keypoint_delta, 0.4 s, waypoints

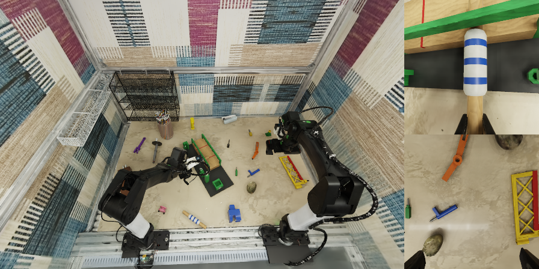R 362 700 449, 0 98 20, 100 0 3, 94. L -78 843 451, 32 80 51, 43 36 -83, 14. Camera 889, 0 78 63, 100 0 0

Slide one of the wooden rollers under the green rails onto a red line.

R500500500500500500500500500 L504500502493494511505504488
